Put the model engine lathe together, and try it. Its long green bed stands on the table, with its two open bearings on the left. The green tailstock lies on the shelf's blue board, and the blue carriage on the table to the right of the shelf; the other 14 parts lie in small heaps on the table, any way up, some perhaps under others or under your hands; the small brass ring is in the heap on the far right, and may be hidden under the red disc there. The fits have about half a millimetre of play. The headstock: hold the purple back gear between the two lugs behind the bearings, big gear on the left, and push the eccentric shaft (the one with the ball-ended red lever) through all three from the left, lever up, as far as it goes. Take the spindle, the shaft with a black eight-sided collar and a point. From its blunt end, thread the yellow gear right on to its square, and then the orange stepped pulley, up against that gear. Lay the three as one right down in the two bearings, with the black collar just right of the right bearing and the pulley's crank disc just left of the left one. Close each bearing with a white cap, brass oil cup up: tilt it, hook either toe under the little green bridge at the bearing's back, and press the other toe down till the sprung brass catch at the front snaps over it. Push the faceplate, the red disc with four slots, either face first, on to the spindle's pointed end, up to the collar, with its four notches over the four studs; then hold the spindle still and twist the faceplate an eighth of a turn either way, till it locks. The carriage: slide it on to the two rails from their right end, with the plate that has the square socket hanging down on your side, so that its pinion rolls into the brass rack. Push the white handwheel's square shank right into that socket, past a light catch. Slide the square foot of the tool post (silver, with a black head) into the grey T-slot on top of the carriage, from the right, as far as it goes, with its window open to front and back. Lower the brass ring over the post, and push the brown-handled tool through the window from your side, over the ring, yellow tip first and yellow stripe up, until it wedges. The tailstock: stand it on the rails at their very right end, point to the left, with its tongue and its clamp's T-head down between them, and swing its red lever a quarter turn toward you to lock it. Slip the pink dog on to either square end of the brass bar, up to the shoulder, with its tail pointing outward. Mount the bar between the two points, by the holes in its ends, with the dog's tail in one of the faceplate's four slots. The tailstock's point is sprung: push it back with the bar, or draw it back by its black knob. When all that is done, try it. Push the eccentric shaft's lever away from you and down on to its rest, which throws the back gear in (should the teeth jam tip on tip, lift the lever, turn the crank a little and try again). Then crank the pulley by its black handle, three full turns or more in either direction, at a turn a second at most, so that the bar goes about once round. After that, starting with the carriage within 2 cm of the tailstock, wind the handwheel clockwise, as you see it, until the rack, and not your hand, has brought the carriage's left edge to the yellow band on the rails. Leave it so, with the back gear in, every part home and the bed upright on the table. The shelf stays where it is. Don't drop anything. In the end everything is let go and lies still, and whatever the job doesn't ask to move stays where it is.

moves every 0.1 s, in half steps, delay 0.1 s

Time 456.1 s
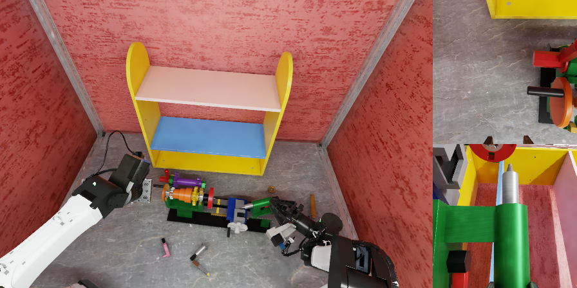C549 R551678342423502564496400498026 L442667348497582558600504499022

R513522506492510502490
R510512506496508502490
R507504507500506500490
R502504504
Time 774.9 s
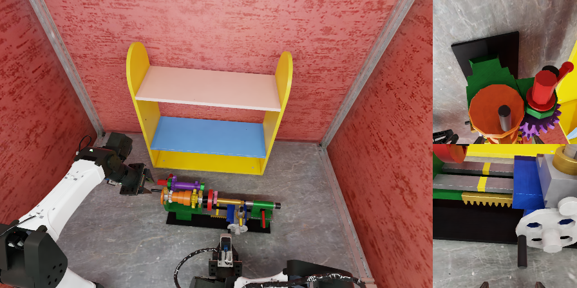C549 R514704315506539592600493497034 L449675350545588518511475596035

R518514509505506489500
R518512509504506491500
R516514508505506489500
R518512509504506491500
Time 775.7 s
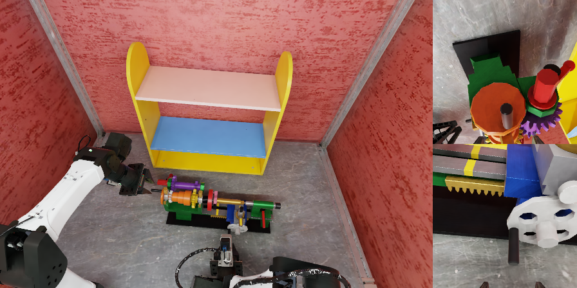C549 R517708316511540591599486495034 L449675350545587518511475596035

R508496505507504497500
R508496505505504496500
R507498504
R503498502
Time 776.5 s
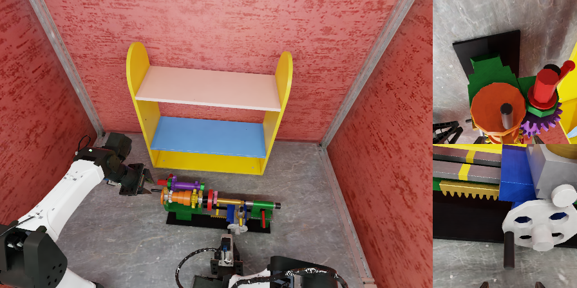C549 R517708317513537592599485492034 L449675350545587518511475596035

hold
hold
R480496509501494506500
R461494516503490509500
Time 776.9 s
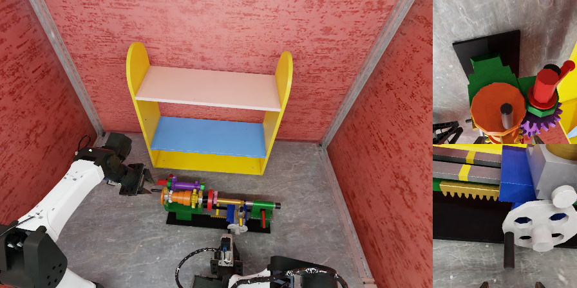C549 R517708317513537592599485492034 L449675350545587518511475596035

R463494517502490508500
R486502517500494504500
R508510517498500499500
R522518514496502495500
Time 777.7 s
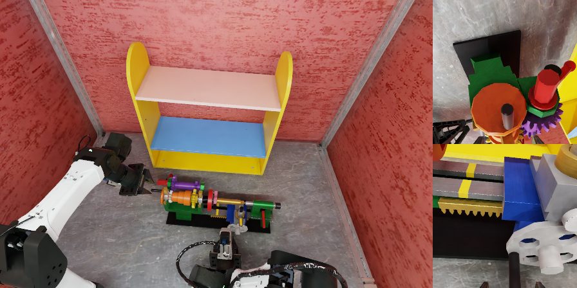C549 R517707322514535593599486491034 L449675350545587517511475596035

R507520507
R503520509
R501518510494496501500
R498516506493496503500
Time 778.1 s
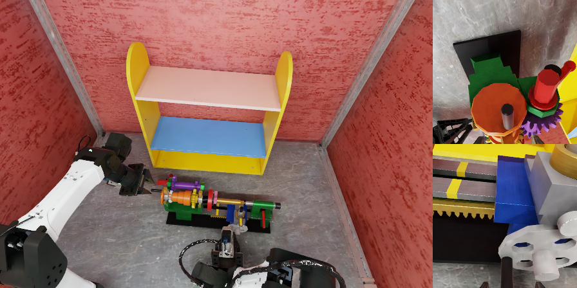C549 R519708324515534593598485490034 L449675350545587517511475596035

R497516501493494503500
R497516498493494503500
R498516496493494503500
R498516496493494503500
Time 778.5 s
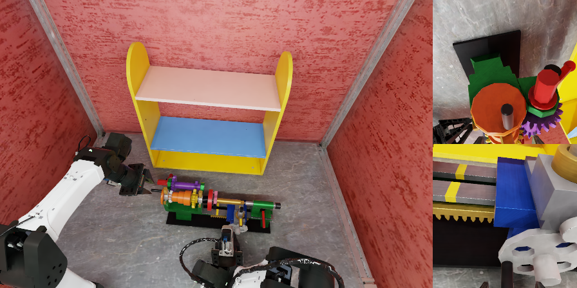C549 R519708325515534593598485490034 L449675350545587517511475596035

R498516496493494503500
R497514498493496503500
R497510498494498501500
R498506499
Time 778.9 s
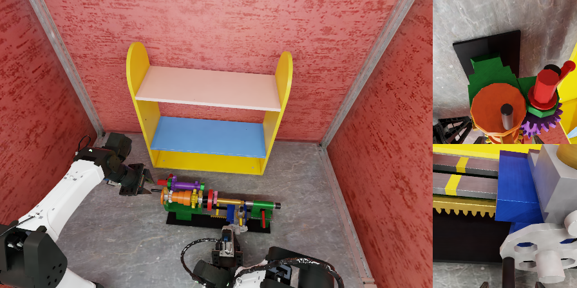C549 R518710324513536592599485492034 L449675350545587517511475596035

hold
hold
R502498501500500500466
R502498501500500500466
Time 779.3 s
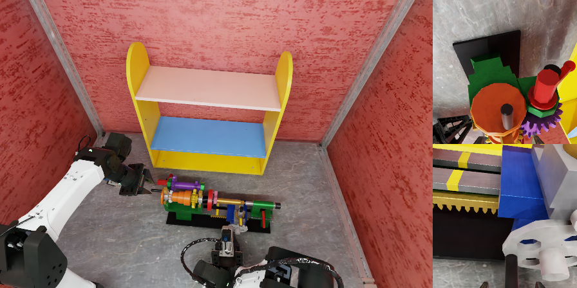C549 R518710324513537592599486492014 L449675350545587517511475596035

R502498501500500500486
R500498500500500500492
R501498498500500500492
R500498500500500500492
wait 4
R502500501
R503502502
R506506502
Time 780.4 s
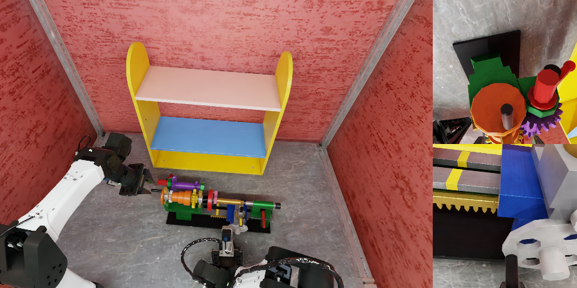C549 R518711324513538592599485493009 L449675350545587517511475596035

R509508501
R512512500
R513514501
R515514503
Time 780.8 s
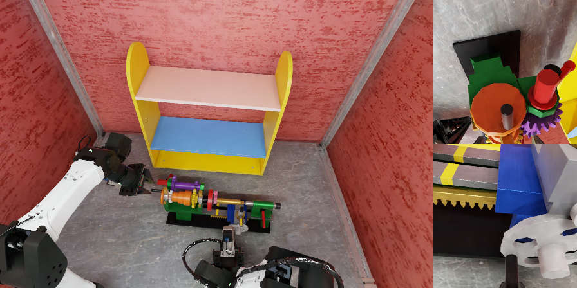C549 R519712324512538592599486493009 L449675350545587517511475596035

R518514502
R515512503
R515510503
R515508503
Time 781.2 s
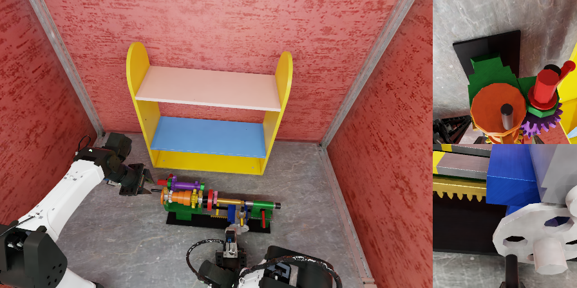C549 R522714324512539591599485494009 L449675350545587517511475596035

R513506501
R511504502
R505502503
R505500503
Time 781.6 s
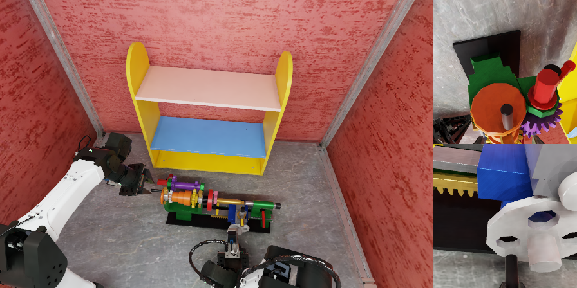C549 R523714324512539591599485494009 L449675350545587517511475596035

R505500503
R505500503
R503500502
hold
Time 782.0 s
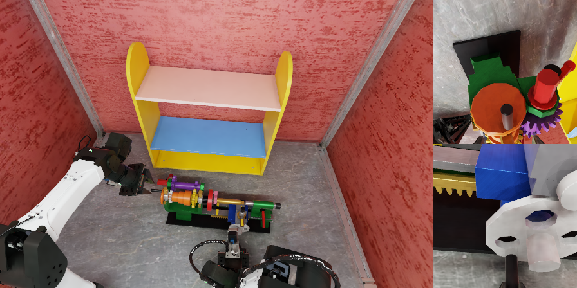C549 R523715324512539592599486493009 L449675350545587517511475596035

hold
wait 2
R497498501
R492498502504500498492
R489494502
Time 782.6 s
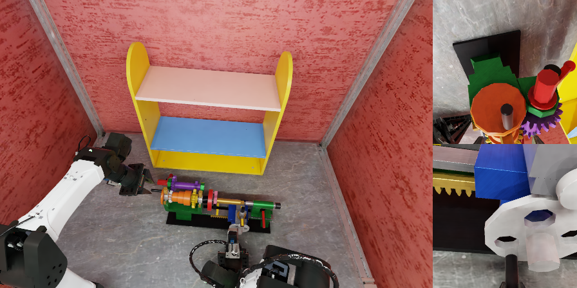C549 R523715324512538592599486493009 L449675350545587517511475596035

R483492504
R477488502
R472484503
R469480504
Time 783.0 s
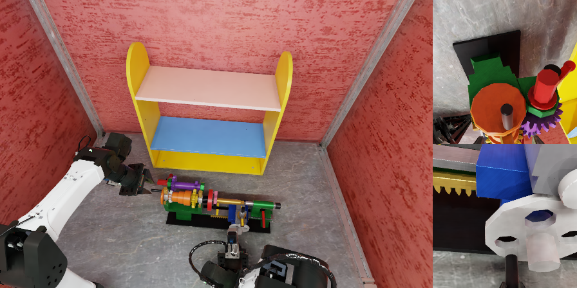C549 R523715324513537592598483493009 L449675350545587517511475596035

R467476503
R465472503503500507492
R462466504503500509492
R463458505504500512492
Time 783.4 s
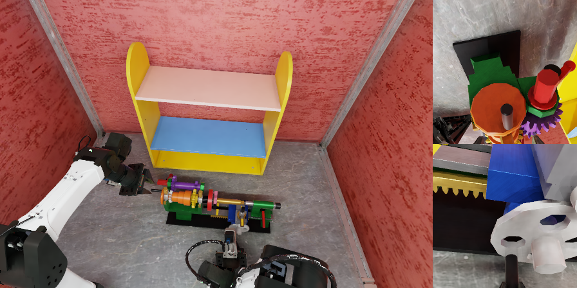C549 R522714324515538591598480492009 L449675350545587517511475596035

R463452505504498512492
R466446504504498512492
R472446503505498510492
R479446503506500509492
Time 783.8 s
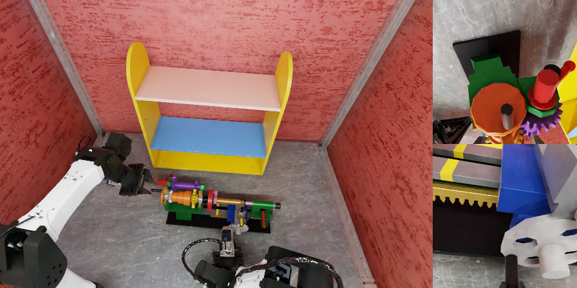C549 R519710324513539591598482494009 L449675350545587517511475596035

R486448503505502508492
R493450503504502505492
R500448504505502503492
R507452504505504503492
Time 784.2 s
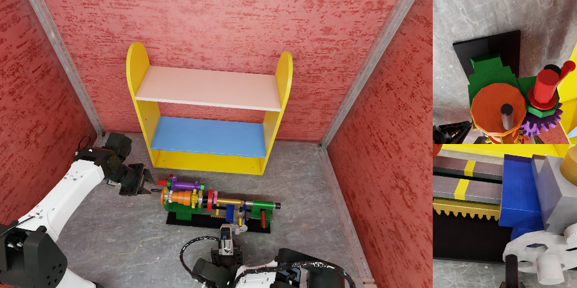C549 R517706324511539591599485495009 L449675350545587517511475596035

R511456505504504500492
R517462504
R519466503
R524470503
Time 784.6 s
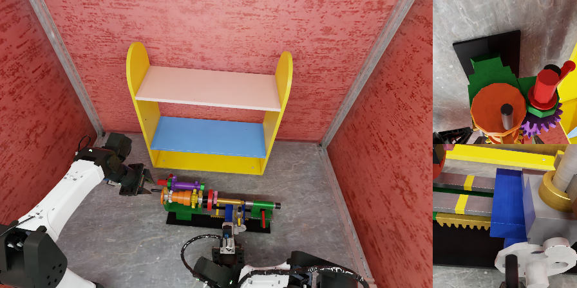C549 R518702324511539592599486494009 L449675350545587517511475596035

R527476503
R527480503
R529484502
R531490503
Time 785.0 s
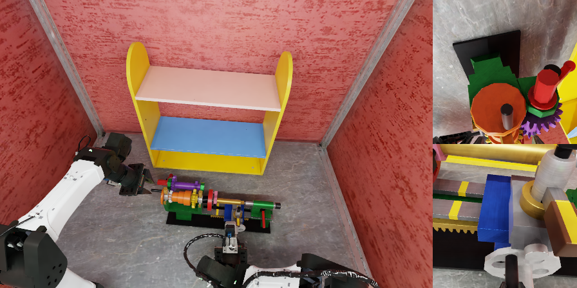C549 R520701324510539592599486494009 L449675350545587517511475596035

R534494503
R532500502
R534504503502504497492
R533510504502504494492
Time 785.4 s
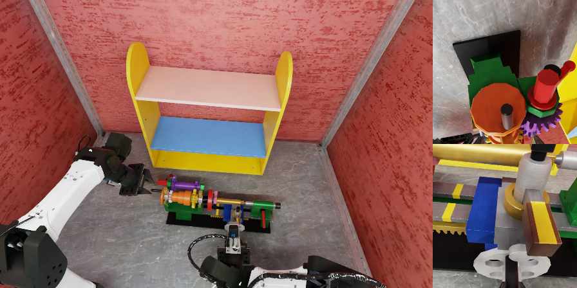C549 R522700324509537592599489495009 L449675350545587517511475596035

R534512503500506493492
R534516503499506490492
R534518503498506489492
R534518503497506486492
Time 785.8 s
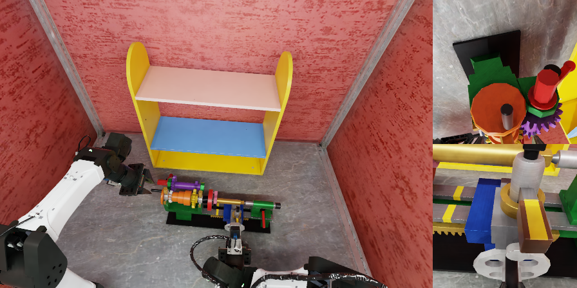C549 R522700324507536593600492496009 L449675350545587517511475596035

R534518503495506485492
R534518503496508483492
R534518503495508485492
R534518503495508485492
R534518503495508485492
R534518503496506483492
R534518503496506483492
R534518503495508485492
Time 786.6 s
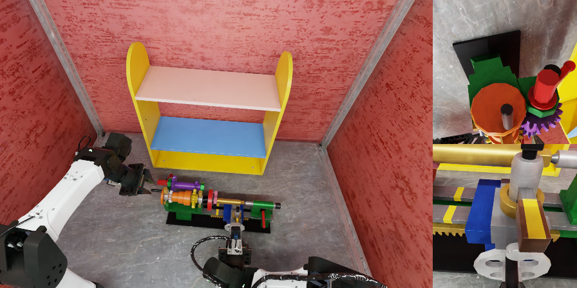C549 R522700324507536593600493496009 L449675350545587518511475596035

R534518503495508485492
R534518503495508482492
R534518503495508482492
R534518503495508482492
R527514503495508482492
R521510504495508482492
R516506505495508482492
R511504505495508485492
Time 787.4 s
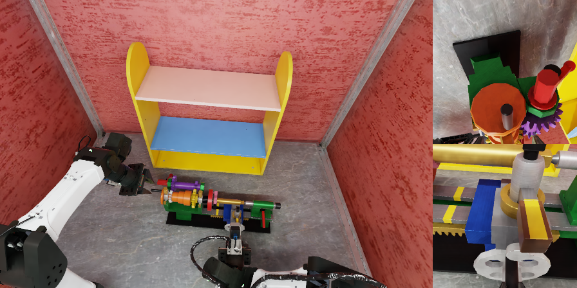C549 R522700324508536593599490495009 L449675350545587518511475596035

R507502504496506488492
R507502504497506491492
R511502505497506493492
R514502504499506494492
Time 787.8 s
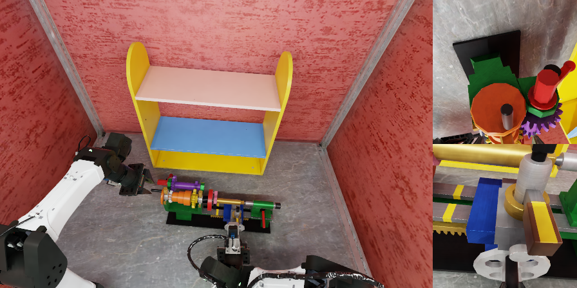C549 R522700324510537593599487495009 L449675350545587518511475596035

R517504504499506494492
R517504504498504496492
R517504504498504496492
R517504504498504496492
R517504504498504496492
R517504504498504496492
R517504504498504496492
R517504504498504496492
R517504504498504496492
R517504504498504496492
R517504504498504496492
R517504504498506496492
R517504504498504496492
R517504504498504496492
R517504504498504496492
R512500503498504496492
R507494504498504496492
R509494504498504496492
R512494503498504496492
R514496504
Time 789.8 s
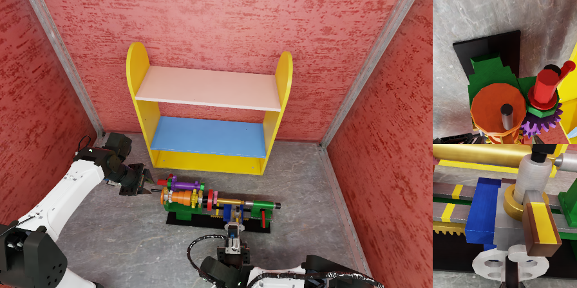C549 R522700324510537592599486494009 L449675350545587518511475596035

R515498503
R515498503
R514498504
R514498504
R515498503
R515498503
R514498504
R514498504
R512498503
R512498503
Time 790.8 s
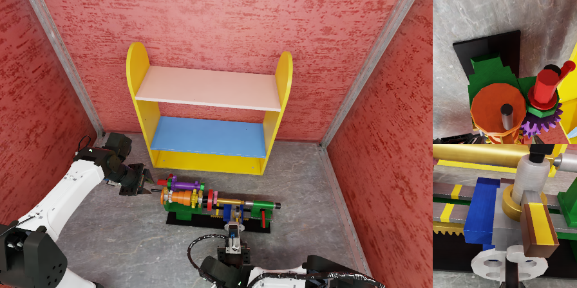C549 R522700324511537592599486494009 L449675350545587518511475596035

R512498503
R512498503
R512498503
R512498503
R512498503
R512498503
R509502504
R505504503
R509504504
R512504503
R513506501
R515508503
R515508503
R515508503
R515508503
R515506503
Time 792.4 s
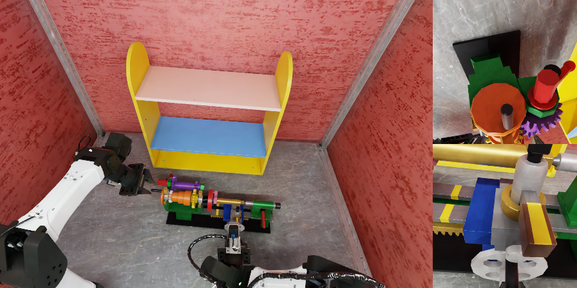C549 R522700324510537592599487494009 L449675350545587518511475596035

R515506503
R515506503
R515506503
R515508503
R515508503
R515506503
R515508503
R515506503
R515506503
R511498502
R505492503
R508492503
R512492503
R512494503
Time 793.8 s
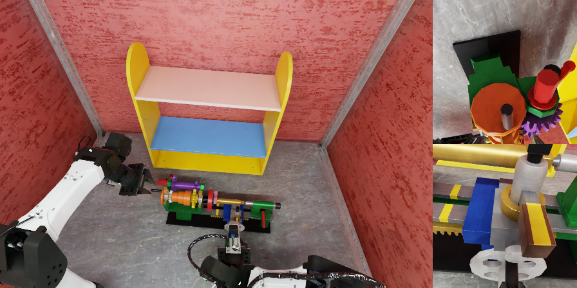C549 R522700324511537592599486494009 L449675350545587518511475596035

R512494503
R511496502
R511496502
R509496504
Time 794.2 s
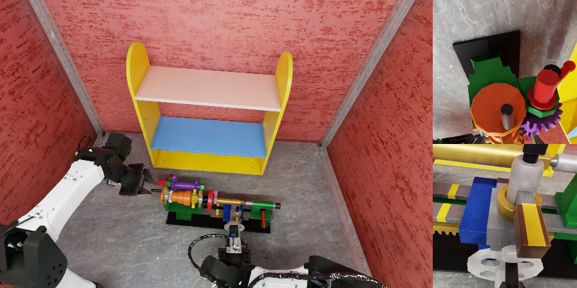C549 R523700324511538592599485494009 L449675350545587518511475596035

R509496504
R508494503
R508494503
R508496503
R508496503
R508496503
R508496503
R508496503
R508494503
R508494503
R506494502
R503492502
R508492503
R511494502
R512494503
R511496502
R508496503
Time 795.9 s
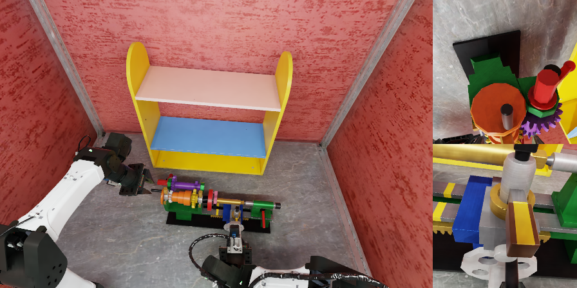C549 R524700324512538592598484494009 L449675350545587518511475596035

R503494502
R502494504
R502492504
R502492504
R502492504
R501492503
R501492503
R501492503
R501492503
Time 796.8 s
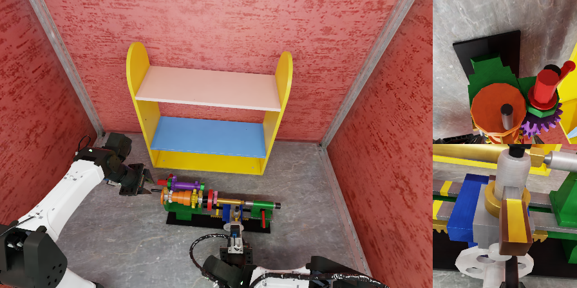C549 R525700324512538592598484494009 L449675350545587518511475596035

R501494503
R501494503
R501494503
R502494501
R502494501
R506494502
R508496503
R509498501
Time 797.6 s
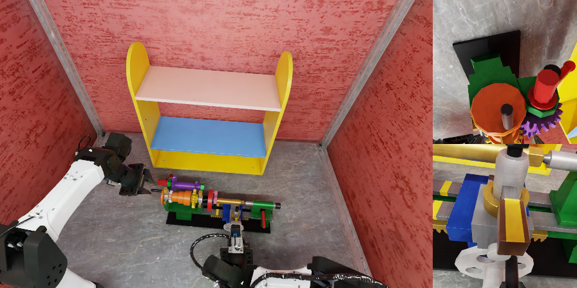C549 R525701324512539591599484494009 L449675350545587518511475596035

R508498503
R505496503
R503494502
R501492503
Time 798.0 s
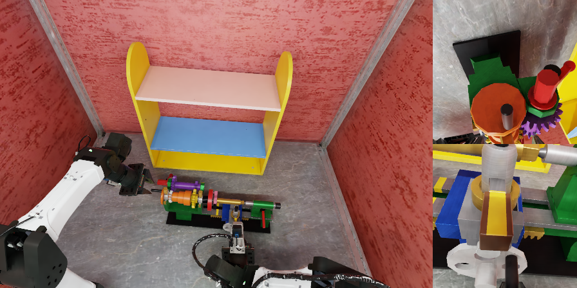C549 R526701324512539591599484494009 L449675350545587518511475596035

R499492502
R499492502
R499492502
R501492503
R501492503
R499492502
R499492502
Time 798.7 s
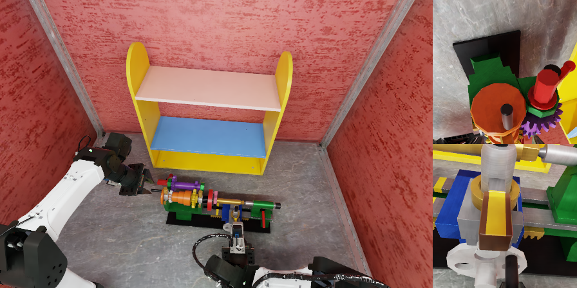C549 R526701324512539591599484494009 L449675350545587518511475596035

R501492503
R501492503
R499492502
R499494502
R499494502
R500494500
R503498499
R504500500
R506502502
R507504500
R507504500
R507504500
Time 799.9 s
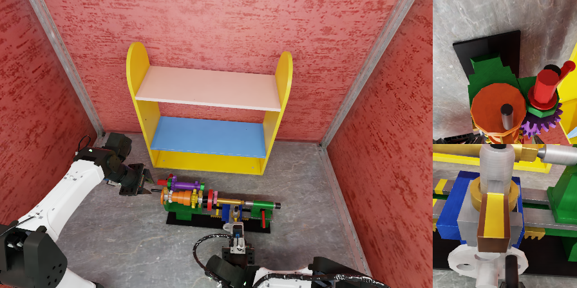C549 R526701324511538592599486494009 L449675350545587518511475596035

R507504500
R506504502
R507504500
R507504500
R507504500
R507504500
R507504500
R507504500
R507504500
R507504500
R507504500
R503504499
R500504500
R503506499
R504510500
R506512502
R507514500
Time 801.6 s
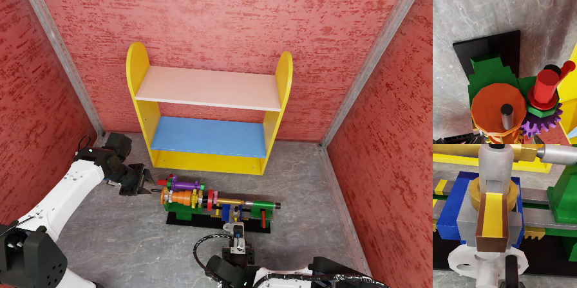C549 R526701324511538592599487494009 L449675350545587518511475596035

R507514500
R506514502
R506514502500502493492
R506512502500502493492
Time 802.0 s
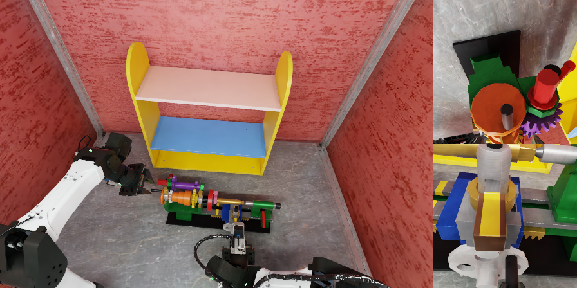C549 R526701324511538592599488494009 L449675350545587518511475596035

R506512502500502493492
R506512502499500494492
R506512502499500494492
R506512502499500494492
R506512502499502494492
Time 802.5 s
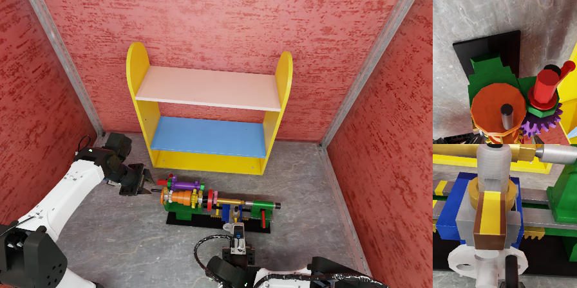C549 R526701324511537592599488494009 L449675350545587518511475596035

R506512502499502494492
R506512502499502494492
R506512502499502494492
R506512502499502494492
R503506499499502494492
R500498500499500494492
R503502499499500494492
R506504502499502494492
R506506502499502494492
R507508500499502494492
R507508500499502494492
R507508500499502494492
R507508500499502494492
R507508500499502494492
R507508500499502494492
R507508500499502494492
R507508500499502494492
R507508500499502494492
R507508500499502494492
R507508500499502494492
R507508500499502494492
R507508500499502494492
R507508500499502494492
R504508500499500494492
R500508500499500494492
R503512499499500494492
R504514500499502494492
R507516500499502494492
R507518500499502494492
R507518500499502494492
R507518500499500494492
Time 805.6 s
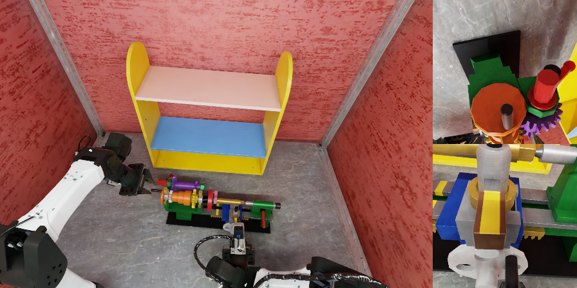C549 R526702324511537592599488493009 L449675350545587518511475596035

R506518502497500493492
R506516502497500493492
R506516502497500493492
R506518502497500493492
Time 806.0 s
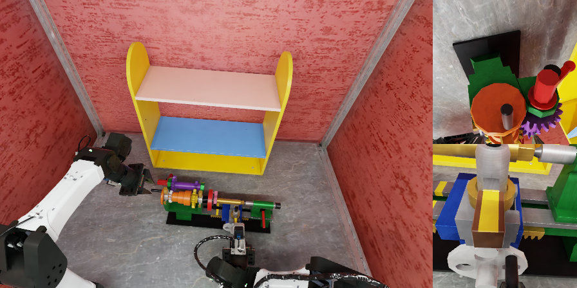C549 R526702324511536593599488493009 L449675350545587518511475596035

R506516502497500493492
R506516502495502492492
R506516502495502492492
R506516502495502492492
R506516502495502492492
R506516502495502492492
R506516502495500492492
R504506500495500492492
R502494501495500492492
R504498500495500492492
